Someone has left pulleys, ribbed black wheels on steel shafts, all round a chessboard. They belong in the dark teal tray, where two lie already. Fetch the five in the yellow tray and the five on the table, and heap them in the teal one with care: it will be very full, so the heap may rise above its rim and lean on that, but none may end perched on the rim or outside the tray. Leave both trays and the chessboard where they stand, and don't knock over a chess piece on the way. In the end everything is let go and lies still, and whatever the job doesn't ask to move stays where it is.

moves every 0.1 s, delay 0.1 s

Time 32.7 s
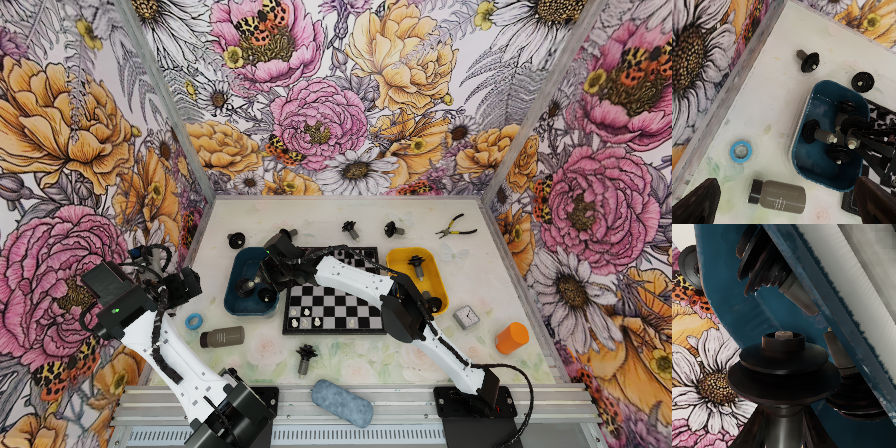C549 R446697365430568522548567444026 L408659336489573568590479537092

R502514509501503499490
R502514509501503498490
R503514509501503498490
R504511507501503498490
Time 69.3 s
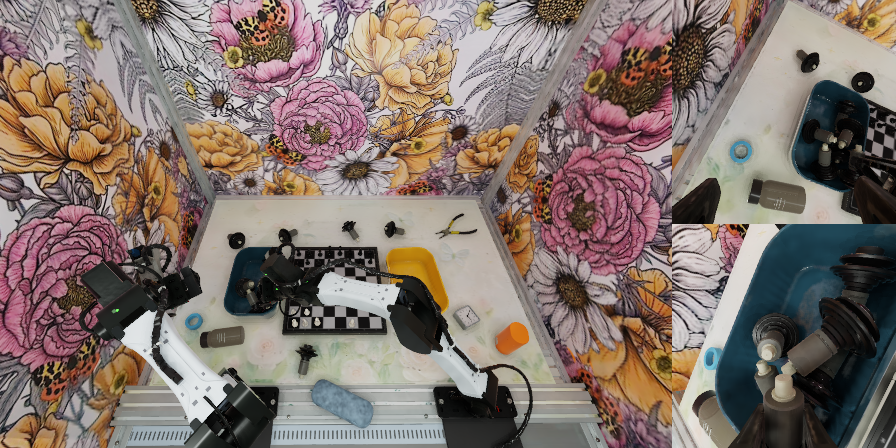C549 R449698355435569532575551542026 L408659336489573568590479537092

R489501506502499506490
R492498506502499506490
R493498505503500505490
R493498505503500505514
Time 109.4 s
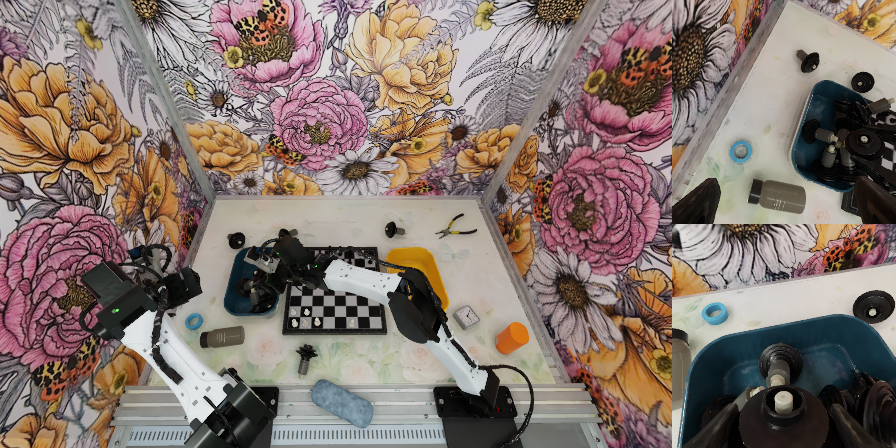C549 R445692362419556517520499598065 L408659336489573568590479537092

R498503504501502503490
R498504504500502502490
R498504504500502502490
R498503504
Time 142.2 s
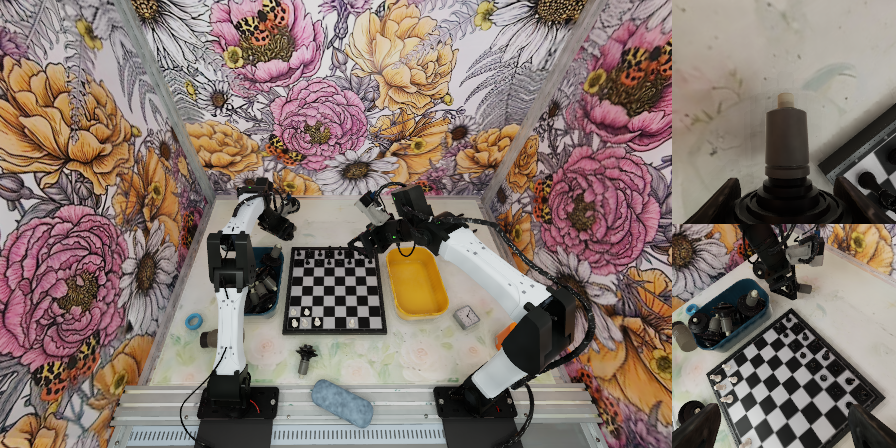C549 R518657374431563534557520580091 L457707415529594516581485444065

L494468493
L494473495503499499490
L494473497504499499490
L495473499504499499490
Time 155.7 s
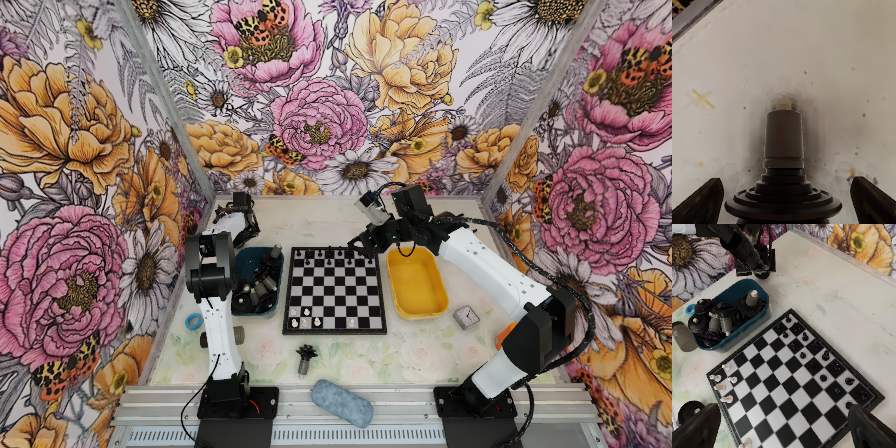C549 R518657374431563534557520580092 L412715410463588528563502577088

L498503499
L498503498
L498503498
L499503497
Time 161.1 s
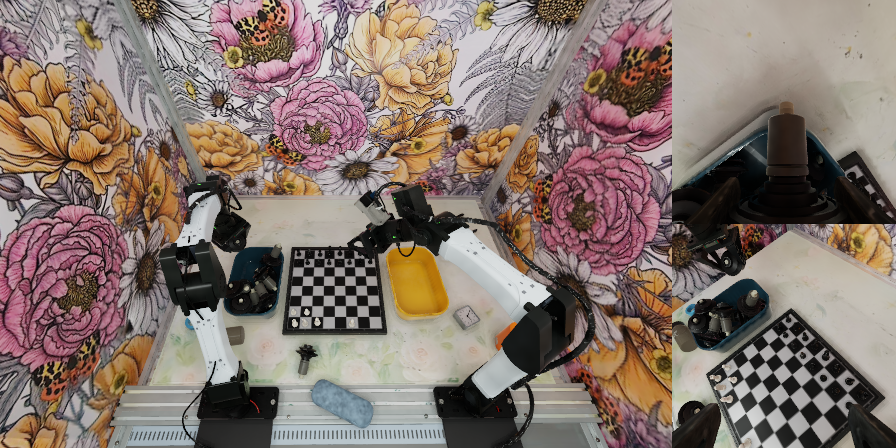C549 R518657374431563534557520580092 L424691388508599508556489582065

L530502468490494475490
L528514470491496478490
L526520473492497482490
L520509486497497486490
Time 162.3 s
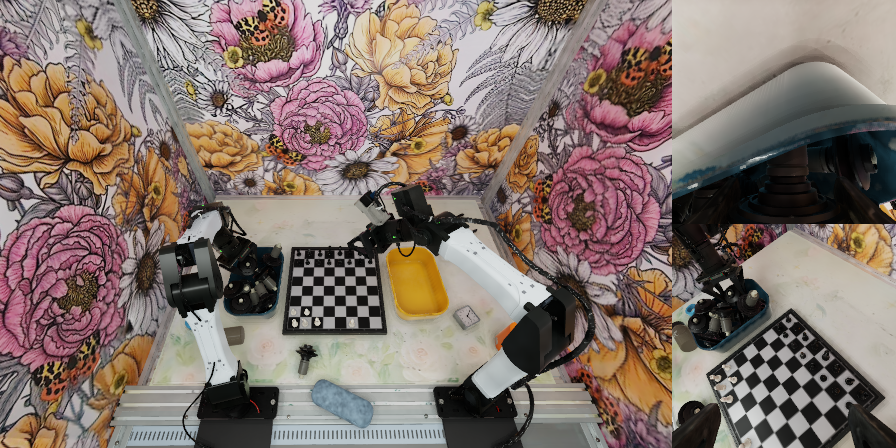C549 R518657374431563534557520580092 L432707377531595495549489587065

L512494497501500494490
L511496496501499494490
L511493496501499493490
L511491497501499493490
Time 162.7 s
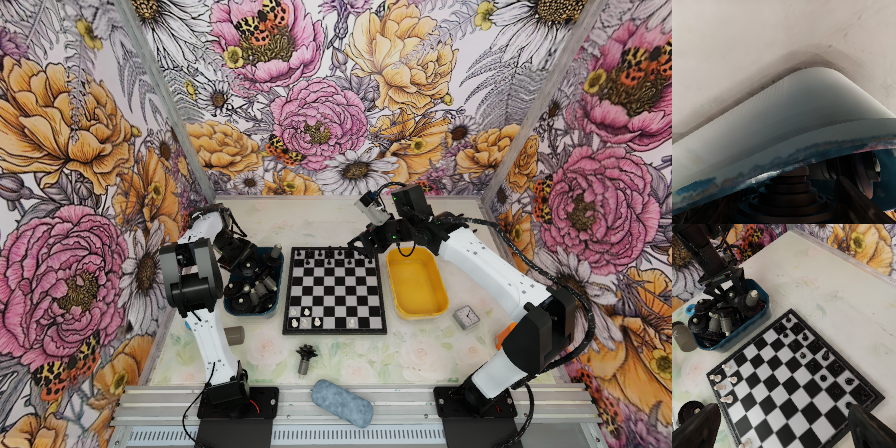C549 R518657374431563534557520580092 L432708377531595495549489587065

L511490497501499494490
L512490497501499494490
L511490497501499493490
L511490497500499493490
L510490497500500494514
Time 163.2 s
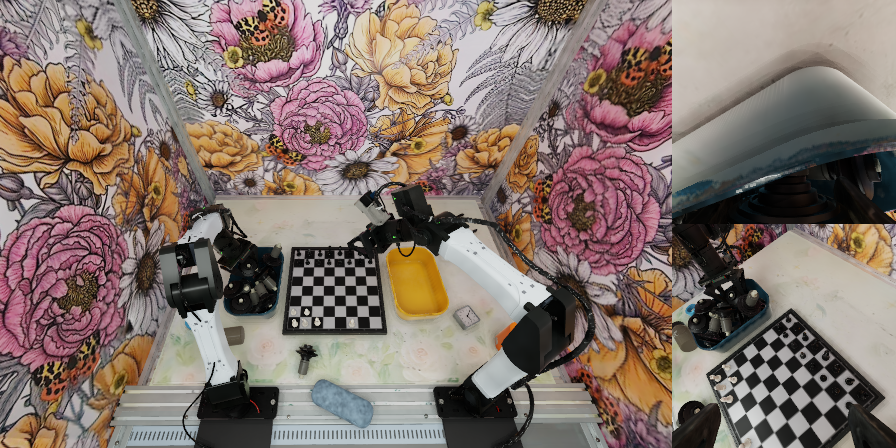C549 R518657374431563534557520580092 L433708377532595496548487587065

L508491497500500496513
L505493496500500497511
L502497497
L501502498
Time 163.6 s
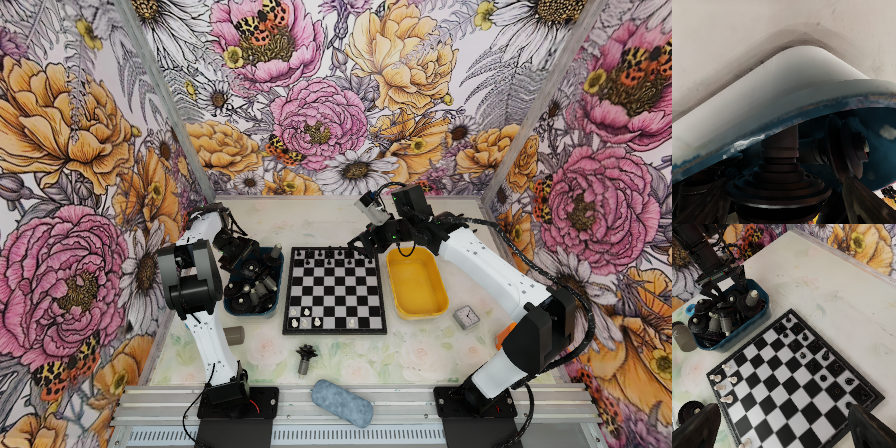C549 R518657374431563534557520580092 L434705377536593498547484587077

L500504498
L499504499
L499504499
L499504499
L499504499
L500504499
L500504500
L499504500
L499503500
L499503500
L500503500
L499503500
L499503500
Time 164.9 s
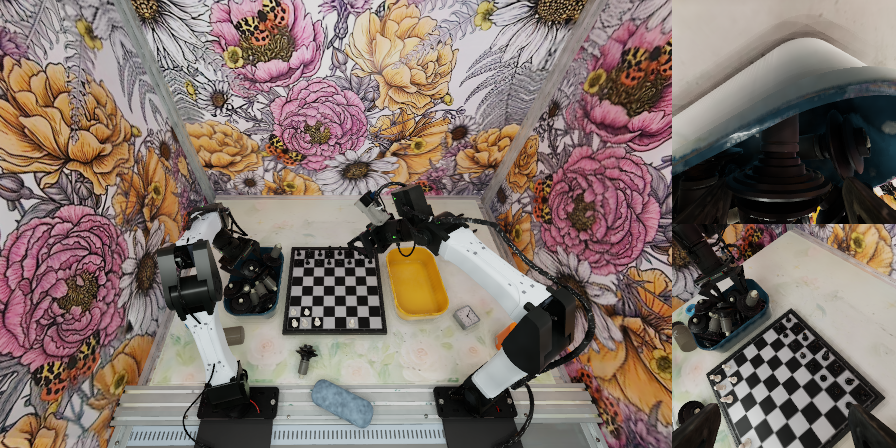C549 R518657374431563534557520580092 L435705376536593497547484587077

L499502501
hold
hold
hold
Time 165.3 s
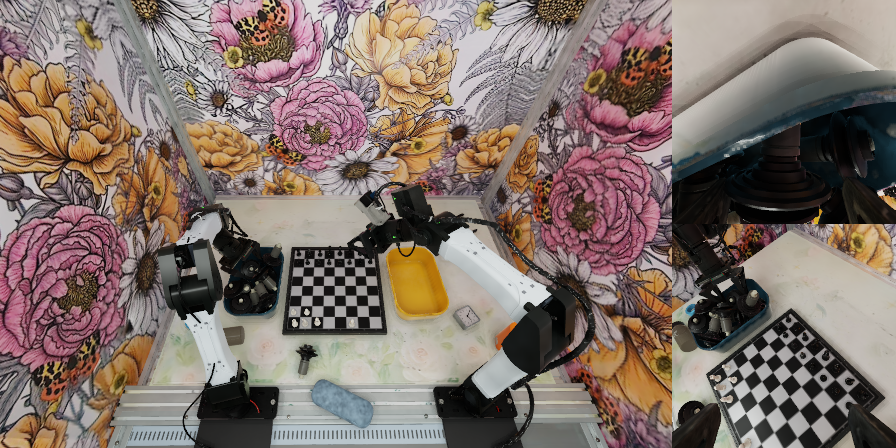C549 R518657374431563534557520580092 L435706376536593496547485587077

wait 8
L501488499
L502478496
L506460489500502501500
L511445482500503501500
L520438466503507505500
L529437454506510508500
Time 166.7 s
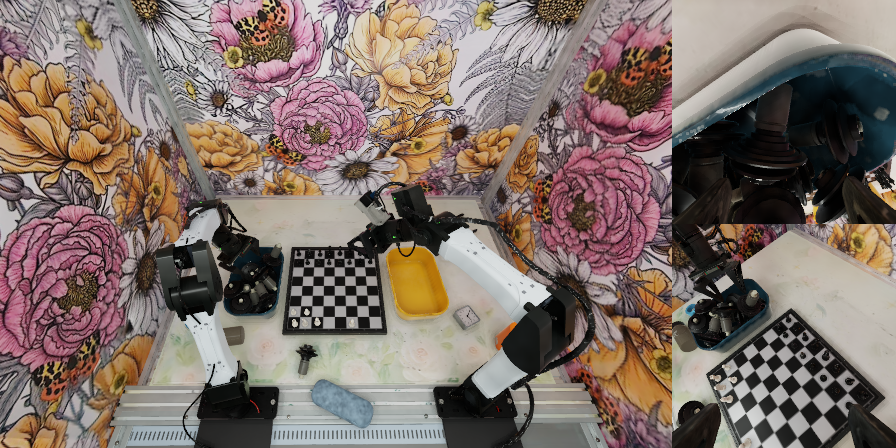C549 R518657374431563534557520580092 L435699375535594497548485586077

L532455446507512510512
L529476446506513511512
L520494458504510510507
L518503466507510511500
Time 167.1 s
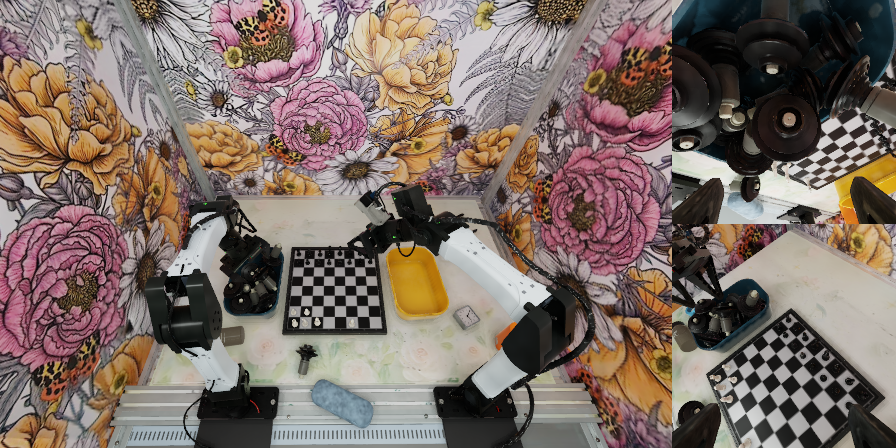C549 R518657374431563534557520580092 L446685361526597500561484577088

L519504471511511512500
L516502476511509510500
L516499478513509510500
L517501479514509510500
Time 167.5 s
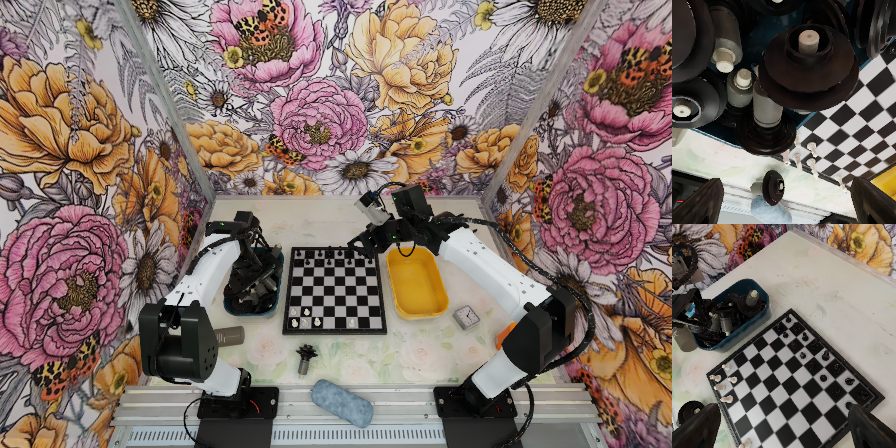C549 R518657374431563534557520580092 L454687350517599503574486566088

L514503482511507508500
L516502480512508508500
L517503480514509508500
L513503483512507507500
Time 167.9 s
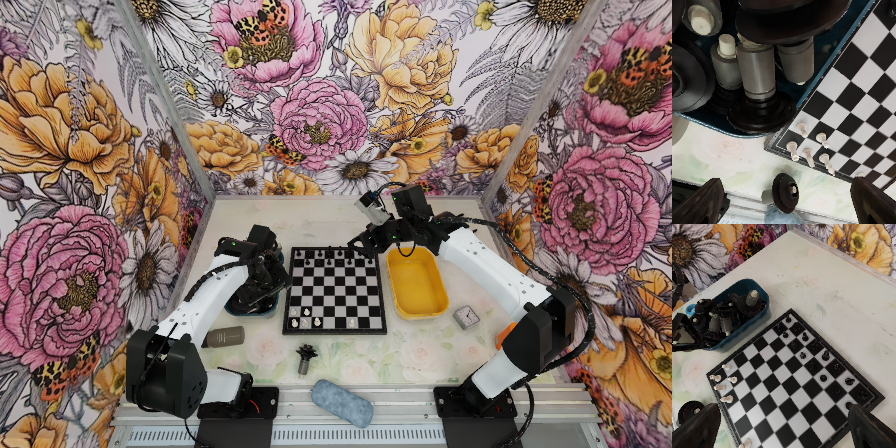C549 R518657374431563534557520580092 L460689342509599510583486554088

L514501481513508506500
L514502481515509507500
L519505472517513507500
L519504470518514506500
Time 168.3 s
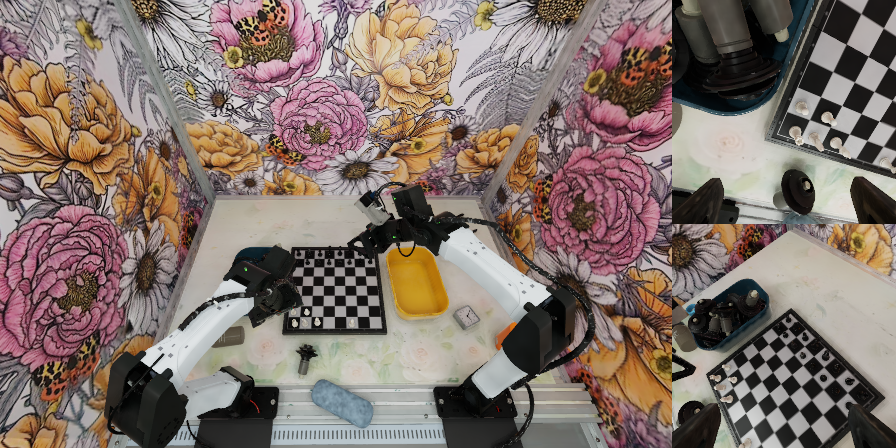C549 R518657374431563534557520580092 L467691333505598520592488538088

L515503473518513505500
L514503474518512504500
L512504473517513503500
L511504472516513501500
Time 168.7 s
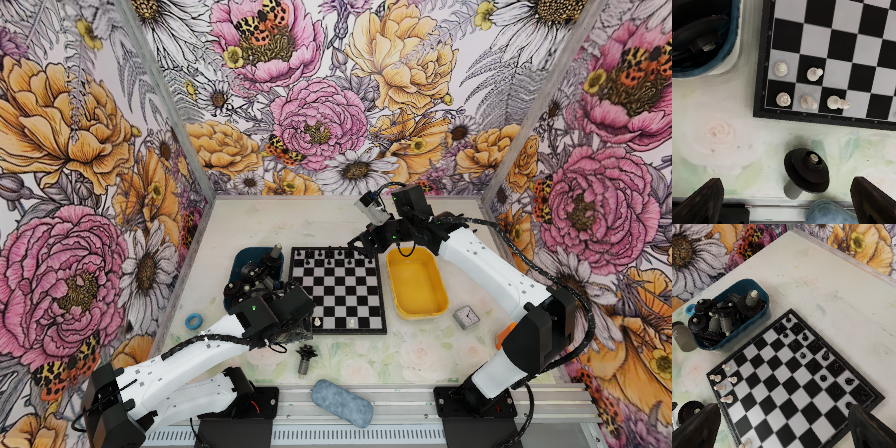C549 R518657374431563534557520580092 L474693321505595532599490512088

L505502485512506500500
L503501487510505499500
L502501488508504499500
L503503483507508499500
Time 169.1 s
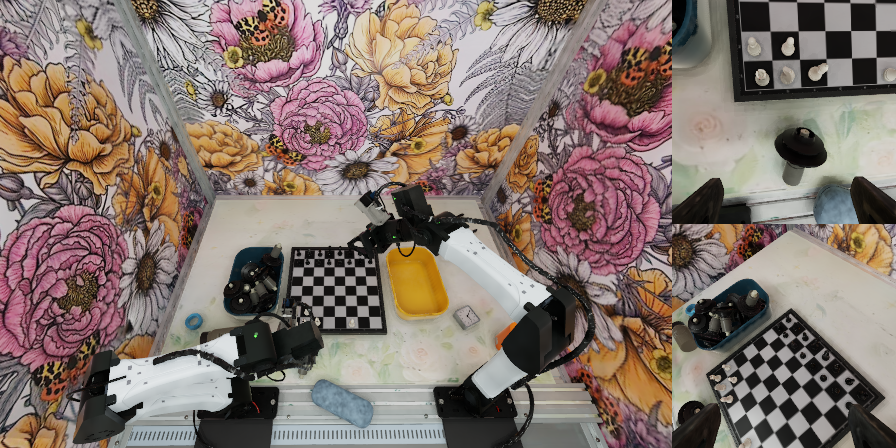C549 R518657374431563534557520580092 L478695313510591540599491495088

L499502490506504499500
L497503494505503500500
L496503495504503500500
L497503494503504500500
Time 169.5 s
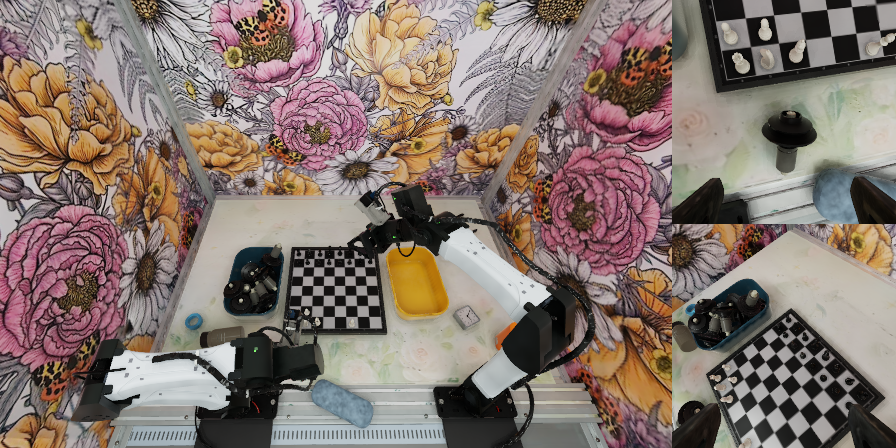C549 R518657374431563534557520580092 L480696308515590541598490485088

L497503494503503499500
L498503495503503499500
L498503495503503500500
L498503496503503500500
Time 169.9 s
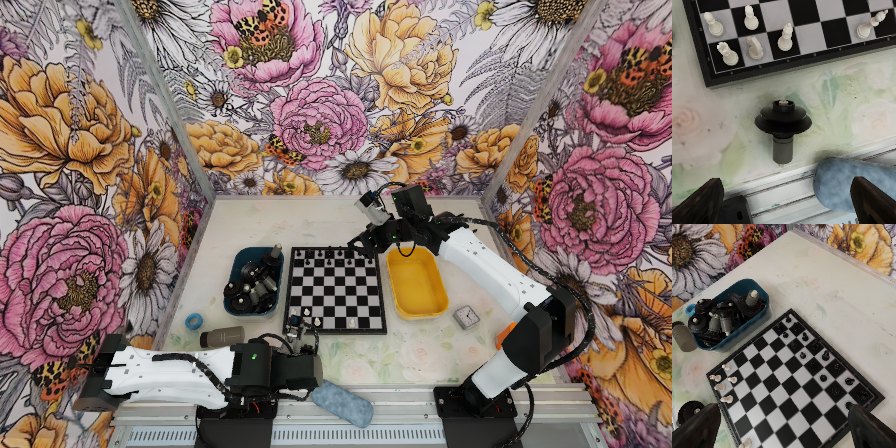C549 R518657374431563534557520580092 L481697304518590541597490478088

L498502497503502499500
L497502500503500499500
L496501503503498499500
L496500504503498499500
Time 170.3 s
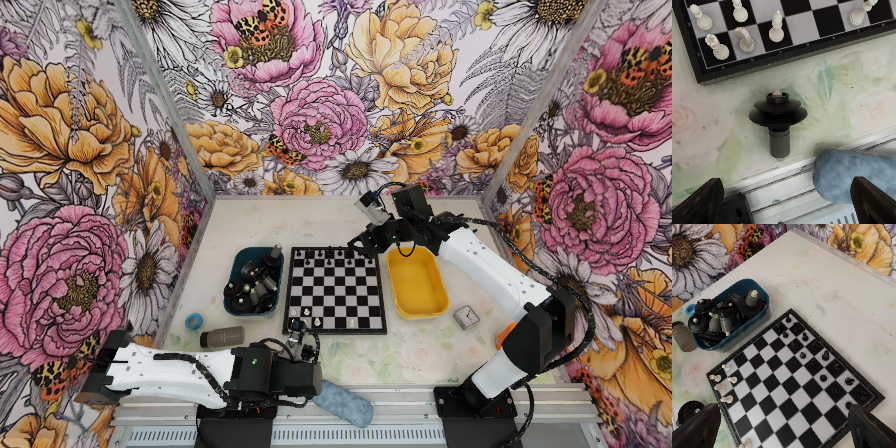C549 R518657374431563534557520580092 L482697303519590540596491474088

L497500504503498499500
L497500504503498499500
L497500503502498499500
L498499502
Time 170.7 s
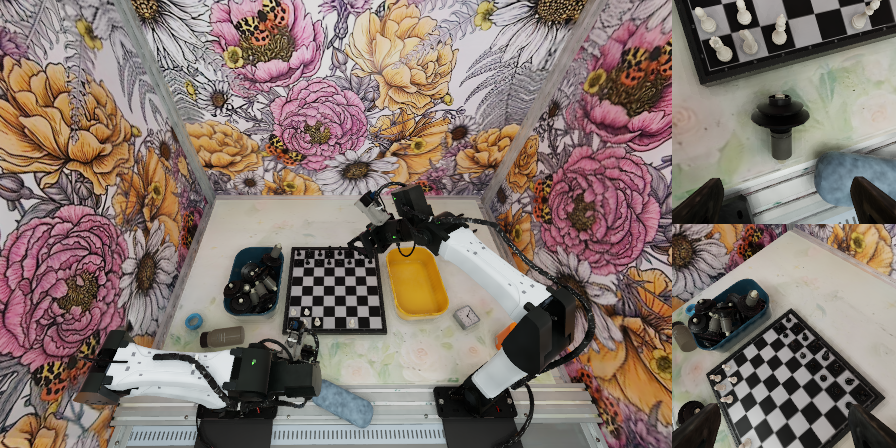C549 R518657374431563534557520580092 L481697303520589542596490475088

hold
hold
hold
hold
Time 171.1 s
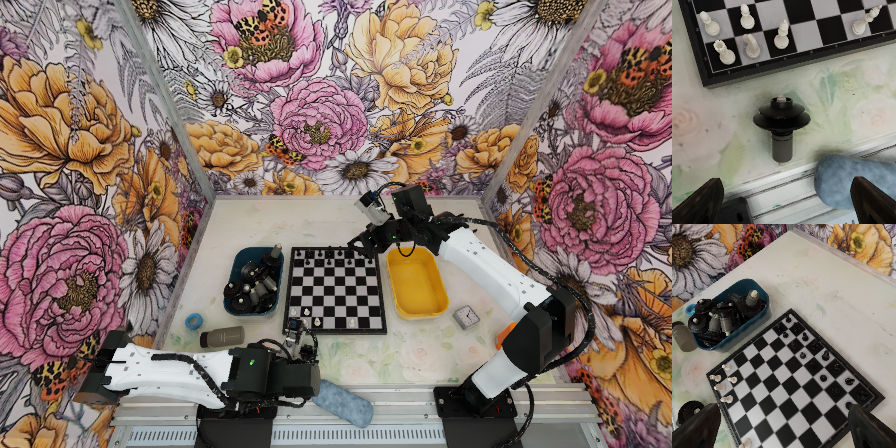C549 R518657374431563534557520580092 L481697304520588543597490476088

L502510508
L504520515500500499500
L509530522500502497500
L516532522499507494500
L523525518499510491500
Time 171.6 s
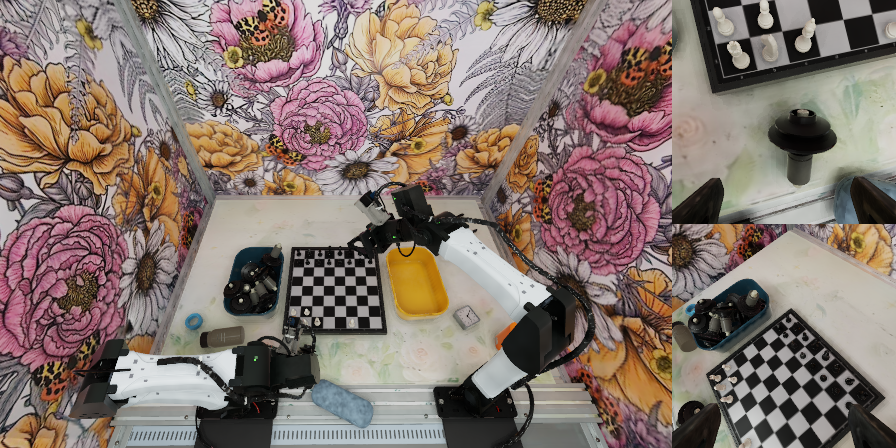C549 R518657374431563534557520580092 L478706310515589544598493481088

L527520514499509491500
L527518513500507492500
L519518510500504495500
L511516507500502497500
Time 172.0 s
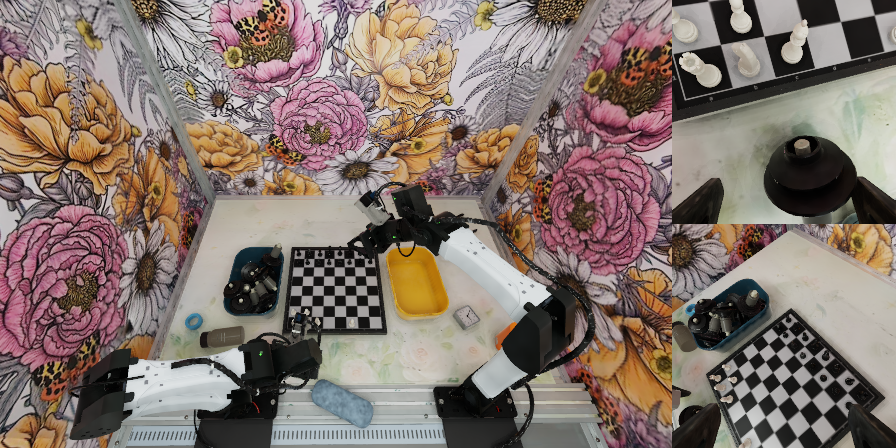C549 R518657374431563534557520580092 L483714314521588543597488477088

L510507504500502497500
L512499504500502495500
L511497503500502496500
L509497502500502496500
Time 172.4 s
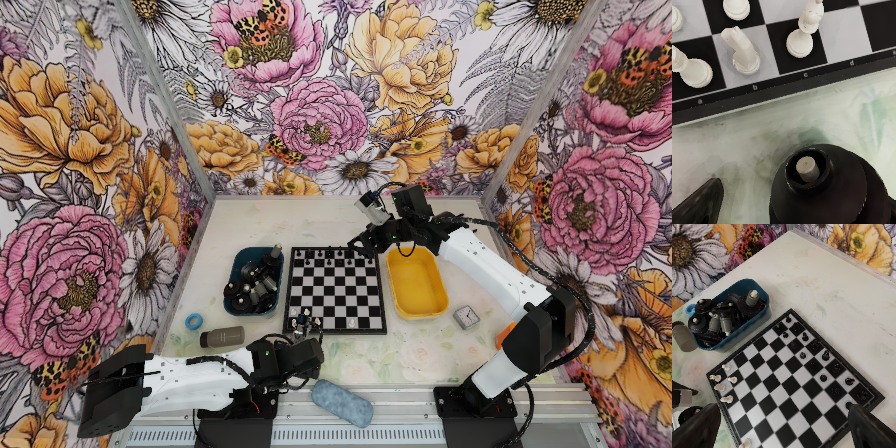C549 R518657374431563534557520580092 L483716315520588543597489477088

L509497501499502496500
L509498501499502496500
L508498501499502497460
L506498500499502497460
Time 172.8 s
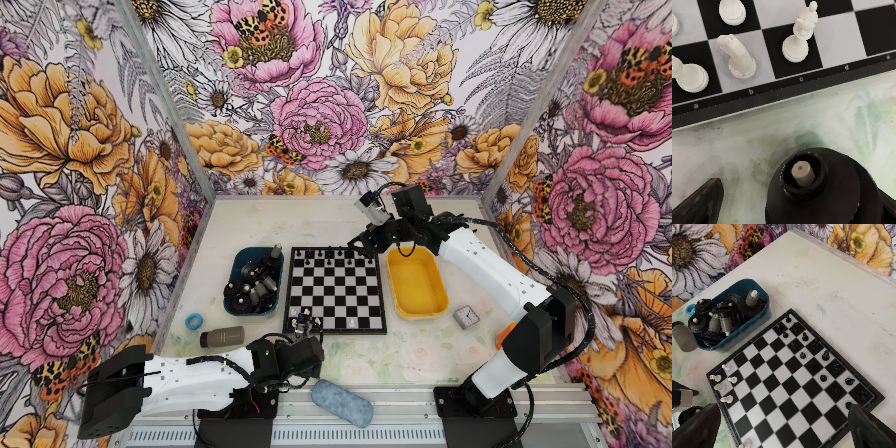C549 R518657374431563534557520580092 L484716315522588543596488476079

L503499500500501499460
L496501500500500502460
L496501500500499502460
L497501500500499502460
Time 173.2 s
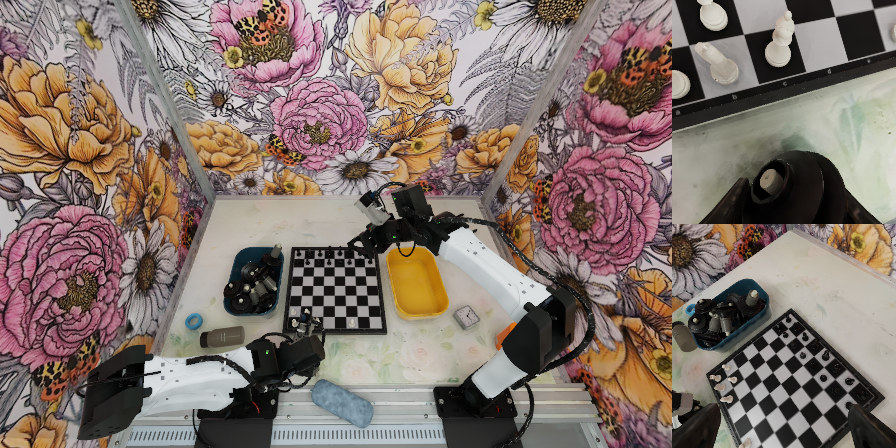C549 R518657374431563534557520580092 L486715315525587542595484474052

L496494499
L496487497500500502490
L495476497
L497465498
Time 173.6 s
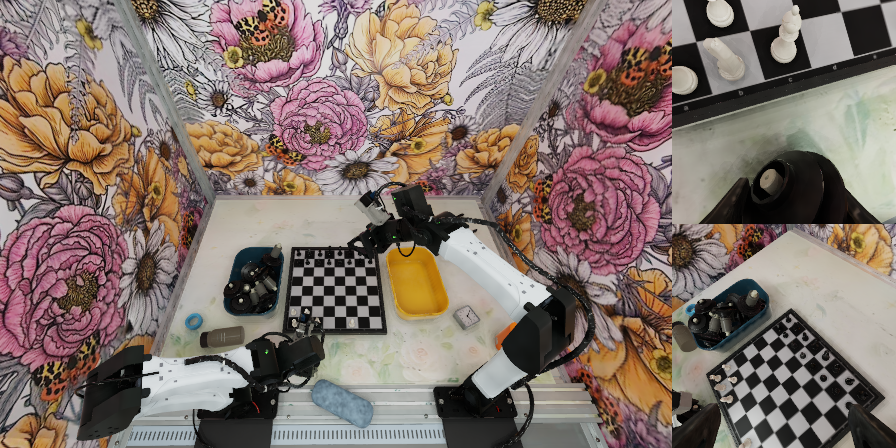C549 R518657374431563534557520580092 L484715314523588541596487475052

L498453502502498497490
L496447504502496497490
L495462503501496499490
L496479502500497500490
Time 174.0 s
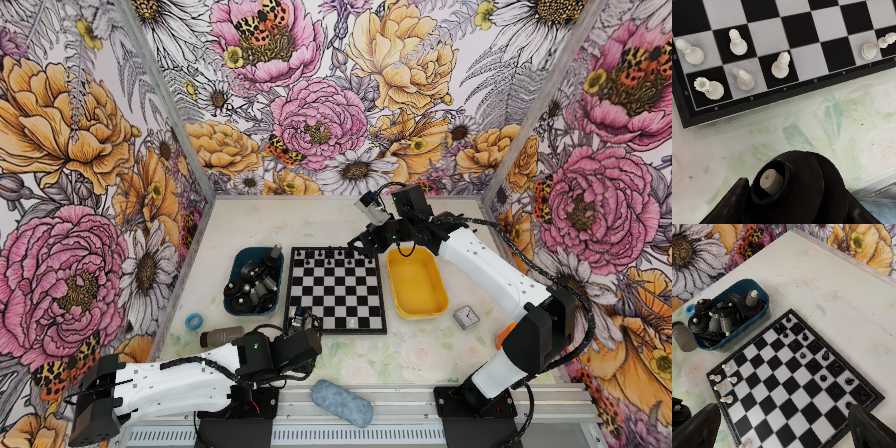C549 R518657374431563534557520580092 L484702314524588542596485475052

L496493501
L498495501
L502493502502498498490
L504492503502498497490
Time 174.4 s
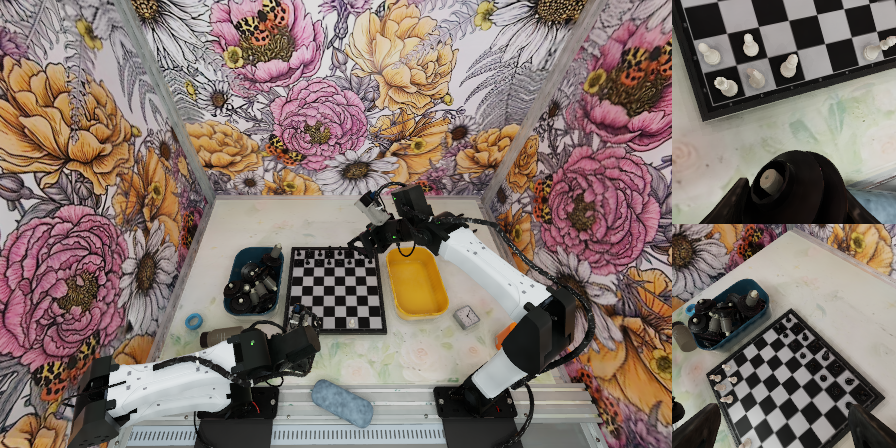C549 R518657374431563534557520580092 L481700314521589540596489476052

L505492504502498496490
L505492504502498497490
L504494503502499497490
L503496502
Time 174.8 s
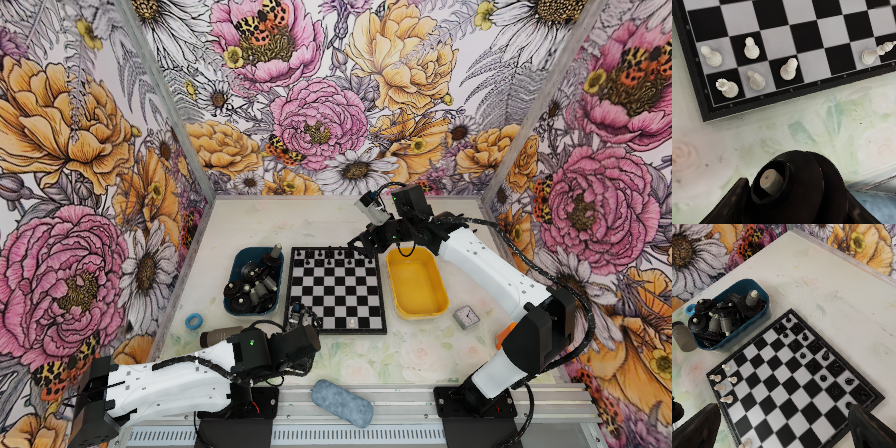C549 R518657374431563534557520580092 L482699315522588542597487478052

L502498501
L502499501
hold
L502500500
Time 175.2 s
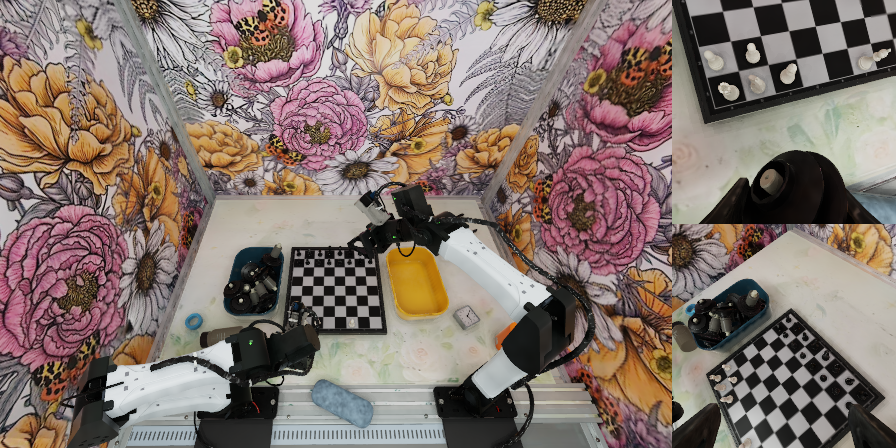C549 R518657374431563534557520580092 L482698315522588543597486478052

hold
hold
hold
hold
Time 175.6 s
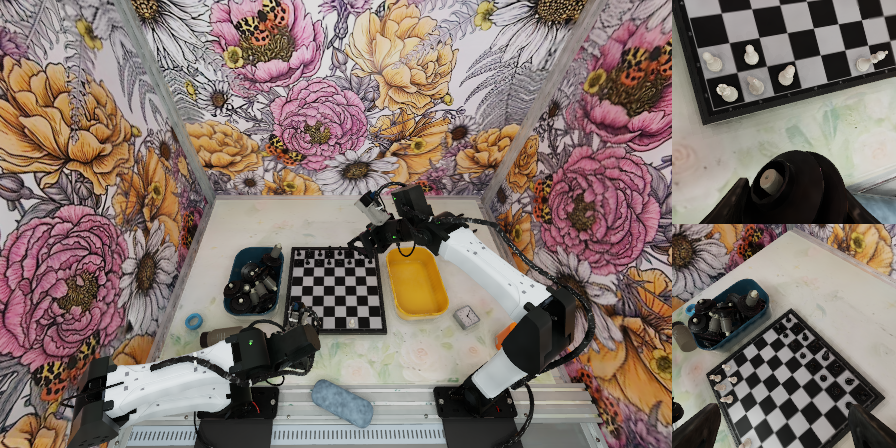C549 R518657374431563534557520580092 L482698315523587543597486478052

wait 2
L495488506500496501490
L489476512499491501490
L482465521499484501490
L474464526498478503490
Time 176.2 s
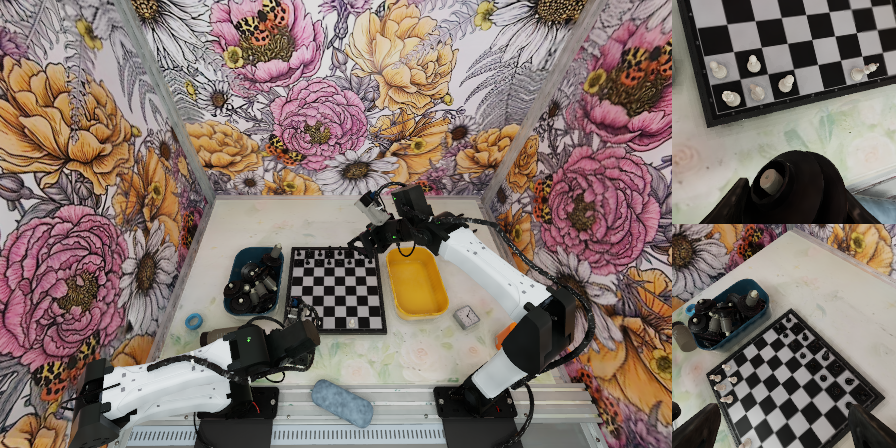C549 R518657374431563534557520580092 L482693318523587545597484483052

L468473525496476505490
L466480523494475506490
L466486522493475507490
L468488522493475506490
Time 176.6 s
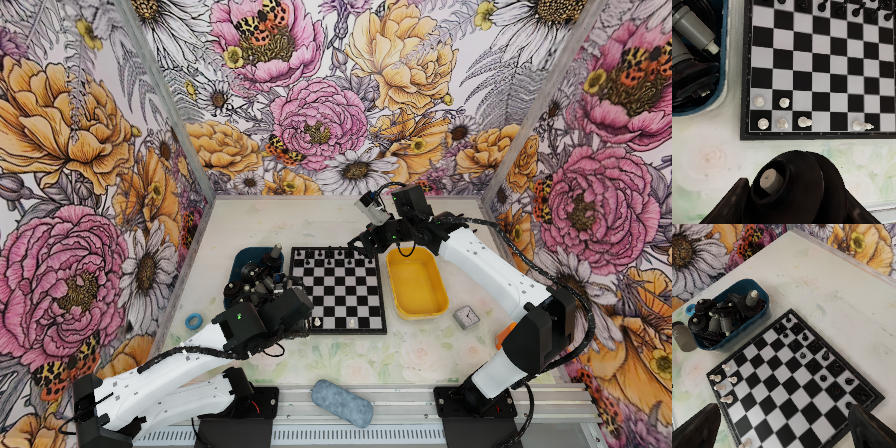C549 R518657374431563534557520580092 L475682328511587549598483509052

L468489522493475505490
L468489522494474504490
L467491523493474504490
L467493524493474504490
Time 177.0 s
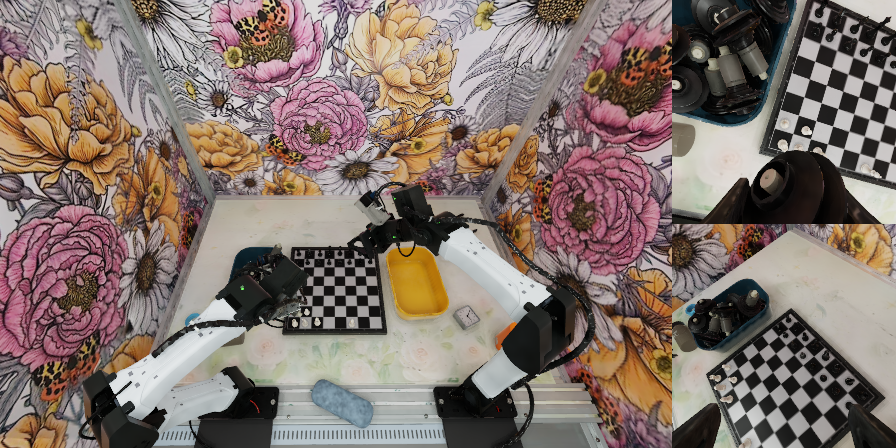C549 R518657374431563534557520580092 L466677338493589545591487540052

L466495526493474504490
L465496526493475504490
L474498515494482503490
L474500515494483503490
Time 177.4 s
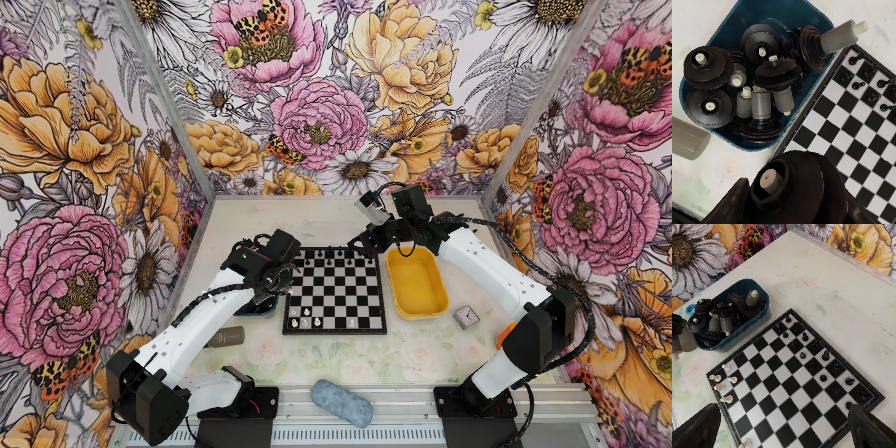C549 R518657374431563534557520580092 L457675349481590538577490563052

L472501516493482502490
L474502515493484502490
L472504518493483502490
L472505518493483503490
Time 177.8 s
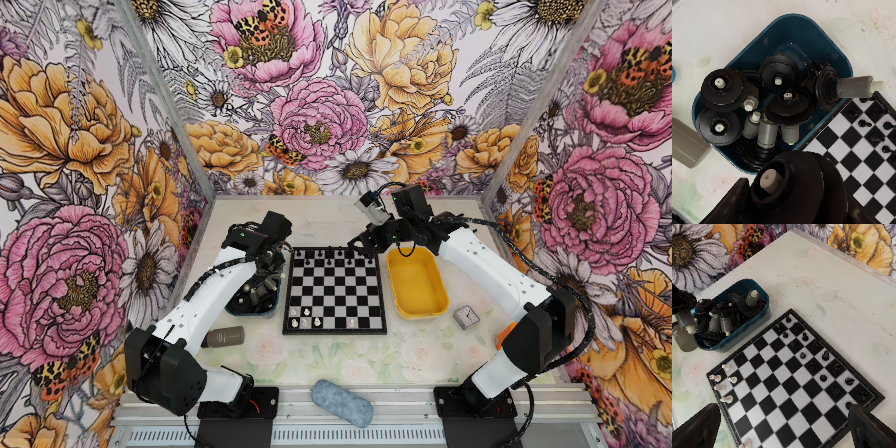C549 R518657374431563534557520580092 L451674356475591532566492575052

L472505518493483502490
L470508519493483503490
L470510519492483502490
L469510521492482503490
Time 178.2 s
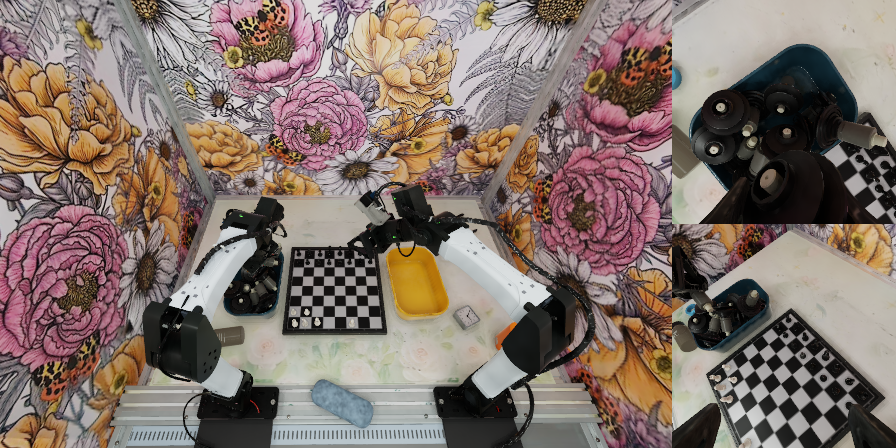C549 R518657374431563534557520580092 L443676366469592525552495585052

L468515521492483502490
L469519518492485502490
L469521517492486502490
L476516510493490502490
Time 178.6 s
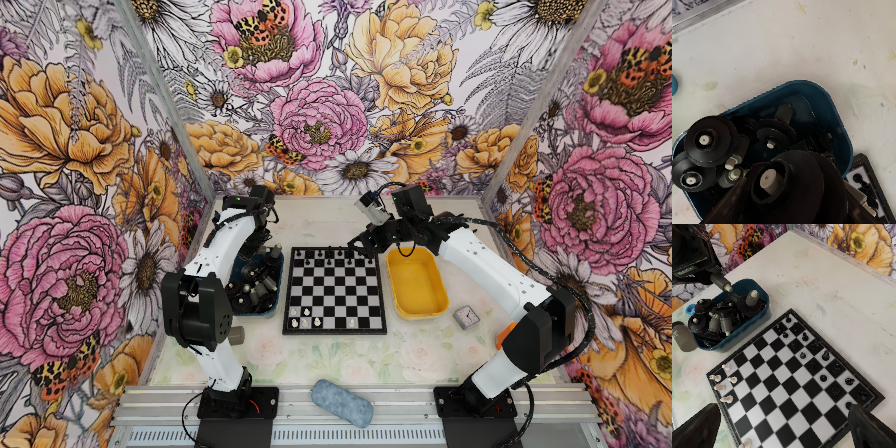C549 R518657374431563534557520580092 L435680376465592517539497592052

L480522508494492502490
L482528505495493501490
L482532508496494501490
L482532507495494501490
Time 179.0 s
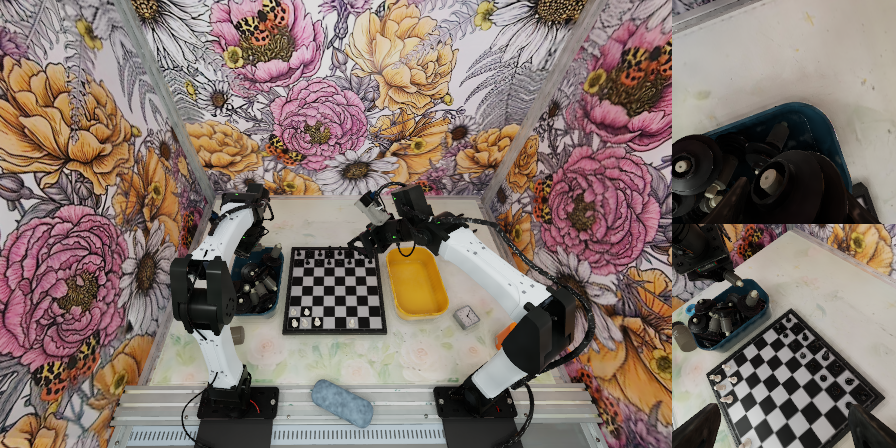C549 R518657374431563534557520580092 L430686381463592513532499595052

L486531502495496501490
L490528497495497501490
L492525493495498501490
L493523492495498501490
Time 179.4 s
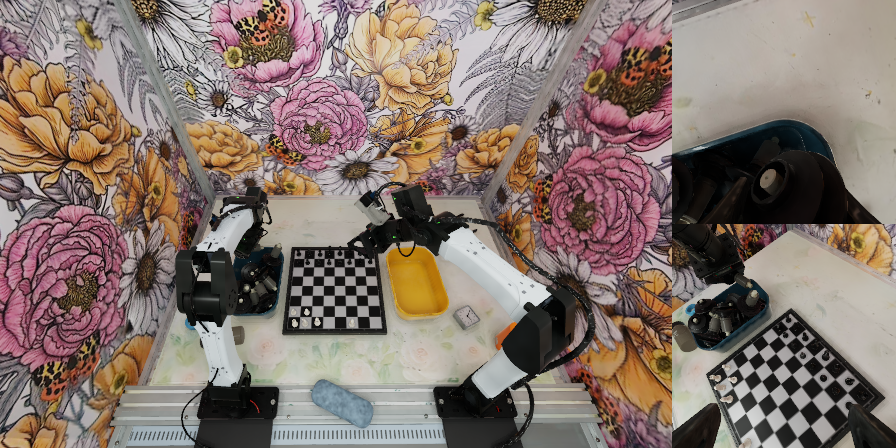C549 R518657374431563534557520580092 L428693385463592512529499596052

L492521492494498501490
L492520491494498501490
L493519490494499501490
L495519489494499501490
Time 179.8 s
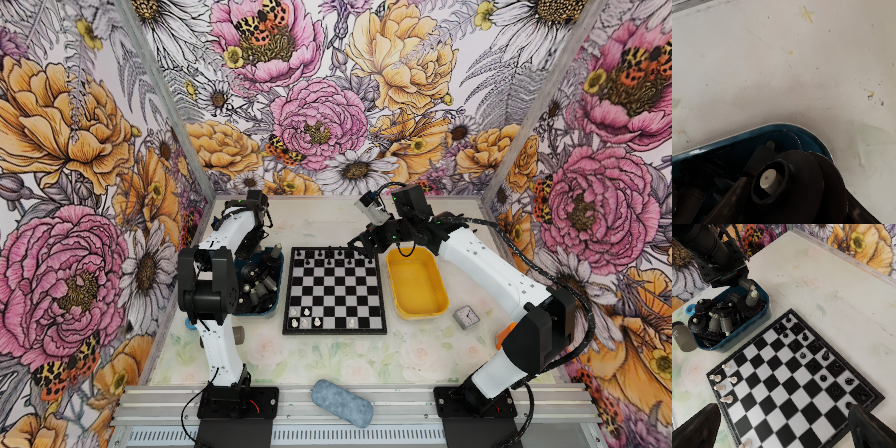C549 R518657374431563534557520580092 L428697386463592513529498596052

L497519489493500501490
L497516489493500501490
L497514488493499501490
L496512487493499501490
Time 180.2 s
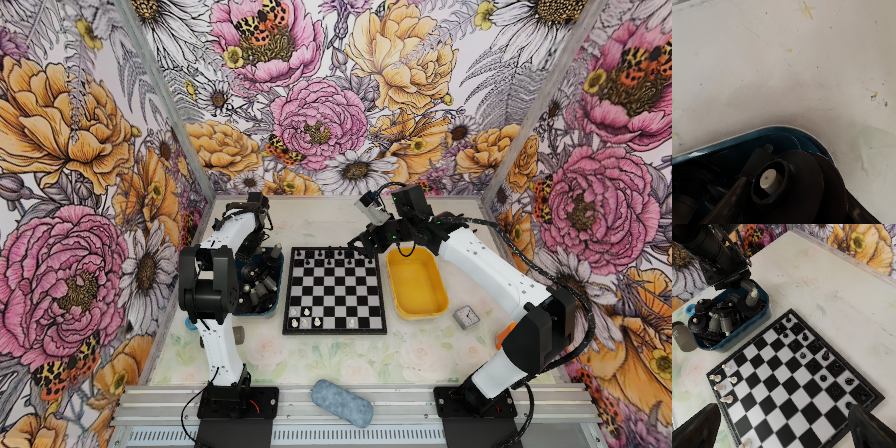C549 R518657374431563534557520580092 L428699386463592513529498596052

L495512487493499501490
L495512486493499501490
L496512486493499501490
L497510488493500501490
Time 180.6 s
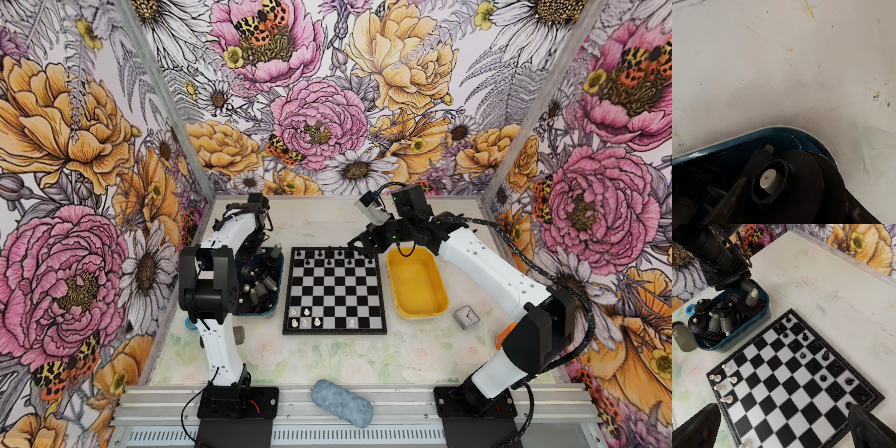C549 R518657374431563534557520580092 L427700385463592512528499596052

L497506491495500500526
L498502493497500500526
L498500495498500500523
L499500495
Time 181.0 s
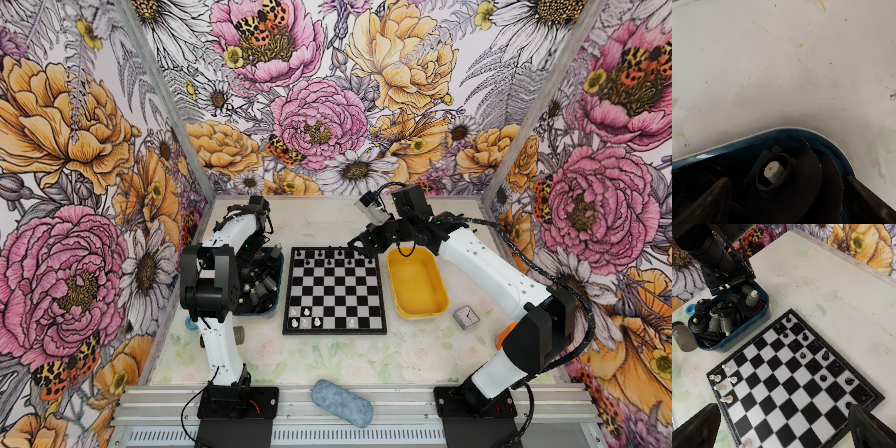C549 R518657374431563534557520580092 L427702384462592509528502596076

L499500497
L500499498
hold
L501498500
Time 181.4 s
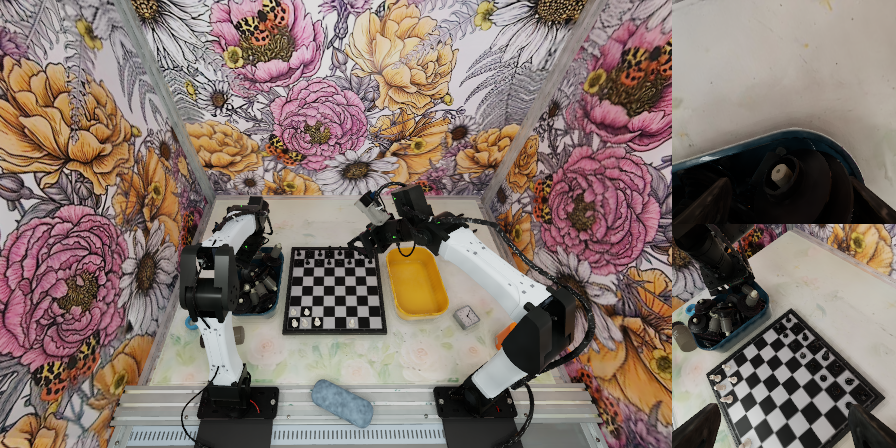C549 R518657374431563534557520580092 L427702383462592508528503596076

L501498501
L501498501
hold
L501498501
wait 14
L505491499
L509481497500502500500
L514466490501504500500
L517455484502506500500
